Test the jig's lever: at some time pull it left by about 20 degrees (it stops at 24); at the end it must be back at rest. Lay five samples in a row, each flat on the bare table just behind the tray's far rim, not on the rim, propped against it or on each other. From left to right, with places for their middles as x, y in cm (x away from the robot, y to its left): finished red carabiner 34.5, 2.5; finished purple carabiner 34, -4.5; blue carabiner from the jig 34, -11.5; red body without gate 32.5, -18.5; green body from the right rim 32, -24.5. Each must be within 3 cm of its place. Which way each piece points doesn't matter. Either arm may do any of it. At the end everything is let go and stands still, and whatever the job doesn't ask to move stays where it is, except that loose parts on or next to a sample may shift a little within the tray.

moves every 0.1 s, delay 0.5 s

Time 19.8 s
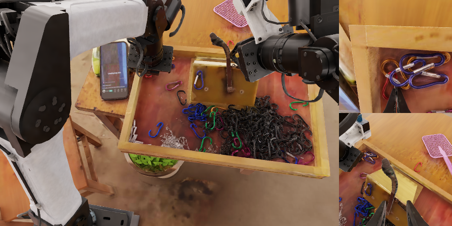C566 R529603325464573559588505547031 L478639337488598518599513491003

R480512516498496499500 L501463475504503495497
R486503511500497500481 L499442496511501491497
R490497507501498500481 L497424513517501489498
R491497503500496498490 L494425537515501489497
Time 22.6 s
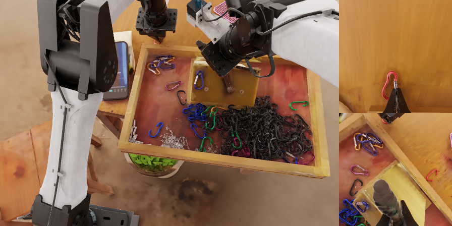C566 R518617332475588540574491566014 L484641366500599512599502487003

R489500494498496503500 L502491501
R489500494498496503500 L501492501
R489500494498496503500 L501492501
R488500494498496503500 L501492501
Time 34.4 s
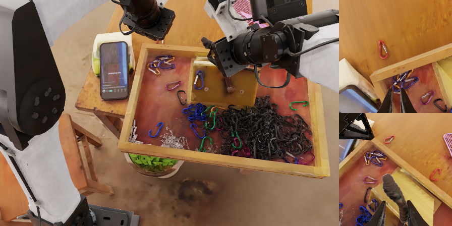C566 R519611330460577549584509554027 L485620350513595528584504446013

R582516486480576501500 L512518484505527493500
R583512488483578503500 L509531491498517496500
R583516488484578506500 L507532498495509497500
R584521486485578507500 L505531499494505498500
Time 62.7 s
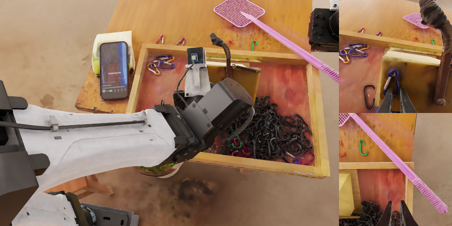C566 R572611330504596528599500484014 L511624318509556582599488497013

L501507502
L501507502
L501507502
L501507502
L501507502
L501507502
L501507502
L501507502
L501507502
L501508503499499502500
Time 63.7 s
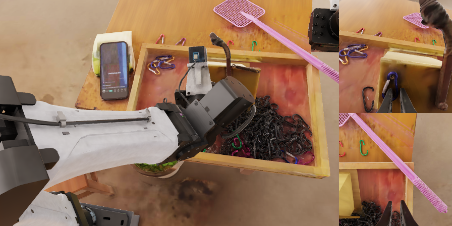C566 R572611330504596528599500484014 L511624319509556582599489497013

L501510504
L501510504499499502487
L501509504498499501487
L503510504
L502510503
L501511503
L501511503
L501511503
L500506498499501497498
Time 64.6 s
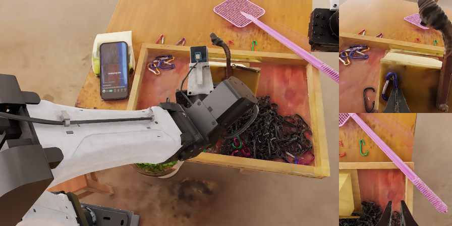C566 R572611330504596528599500484014 L511624320507556583600491498003

L499501493499503496498
L496488483501506492498
L493476475502508489498
L487466488500509492498
L486462506497510494498
L480465528492511501498
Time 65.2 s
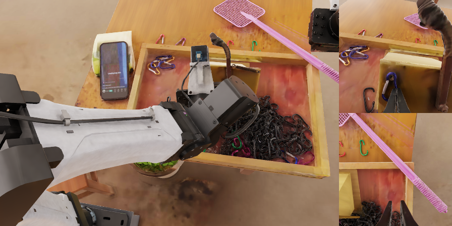C566 R572611330504596528599500484014 L511624320507556583600491498003

L474467543488511506498
L485469551484515508498
L495475552480518509498
L517500548473521512498
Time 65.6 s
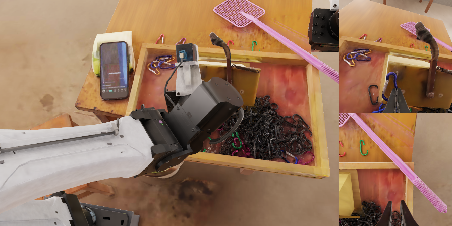C566 R572611330504596528599500484014 L508614317516552584598481493003

L532523542468522514498
L545544530465521515498
L549555521464519516498
L540563509466515515498
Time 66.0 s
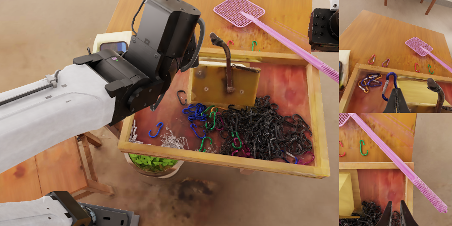C566 R572611330504596528599500484014 L498597336517556581598480494003

L531567501468512515498
L520573487471509514498
L514574482474508513498
L507576476476506512498
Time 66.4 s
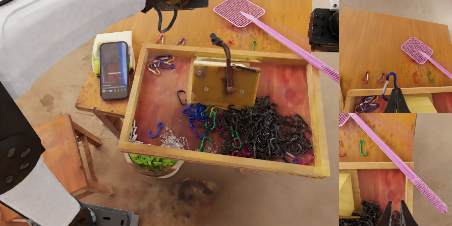C566 R572611330504596528599500484014 L507597359520574564598487484003

L505574478479505510498
L503561480483504508498
L504549481487503506498
L505529483491503503498
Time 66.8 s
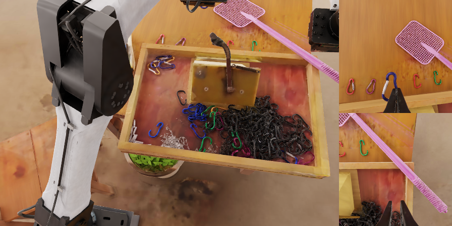C566 R572611330504596528599500484014 L517614368515589544597494478003

L506515485494503501498
L507509487495503500498
L507509487495503500498
L507509487495502500498
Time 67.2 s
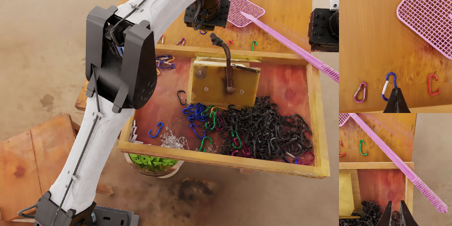C566 R572611330504596528599500484014 L516634366507596528597500476003

L507509487495502500498
L507509487495502500498
L507509487495502500498
L507509487495502500498
L506509488495502500498
L504508491496502500498
L501508494497501501498
L498506497
L498506498
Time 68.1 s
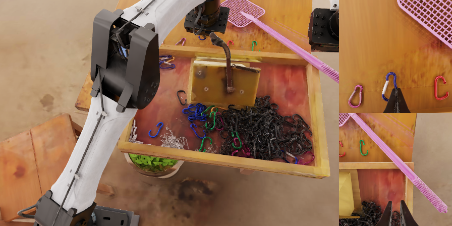C566 R572611330504596528599500484014 L517637365505597526597501476003

L499505498
L499505499
L499505499
L499504499
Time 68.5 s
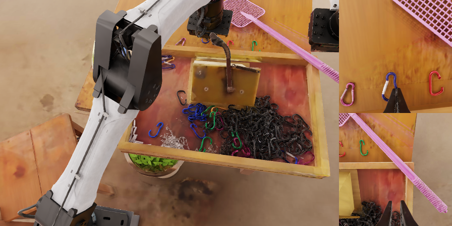C566 R572611330504596528599500484014 L518638363506597523597500474003

L499503499
L499503499
L499503499
L499503499
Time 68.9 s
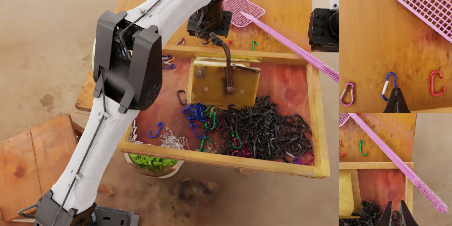C566 R572611330504596528599500484014 L518638362506597522597500474003

L499503499
L499503499
L499503499
L499503499
L499503499
L499507499
L499511498498500501498
L499511498498500501514
L499510499498500501511
L499505500499500500508
hold
L500497501
L500497501
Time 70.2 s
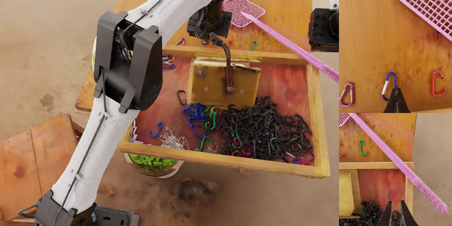C566 R572611330504596528599500484014 L518640362506597522597500474004

L500489502502500499500
L500481503504500499500
L500460504507500498500
L501439505511500496500
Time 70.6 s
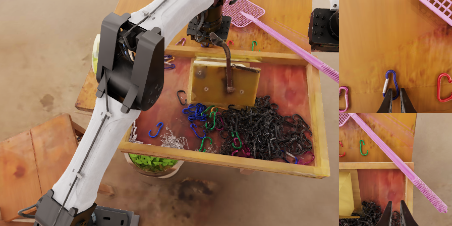C566 R572611330504596528599500484014 L518642362504598520597501474014

L496420506514500495500
L492407508517500495500
L471418507515500496500
L451438505511499498500
L436462490506499500500
L432471484507498499500
L445476468507500497500
L460474462510501495500
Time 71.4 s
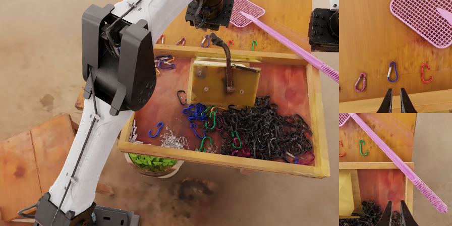C566 R572611330504596528599500484014 L518625363509595529596499473014

L479473472511502494500
L487477483510502494500
L496481499509501495500
L497488503507500497500
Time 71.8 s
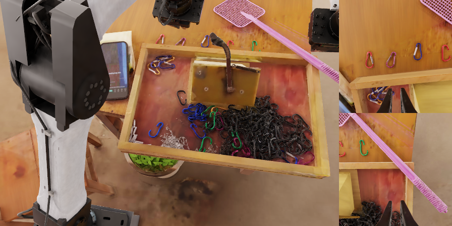C566 R572611330504596528599500484014 L497618355504596528597503475014

L498488506506499497500
L498488505506499497500
L498488505505499497500
L497488504505499498500
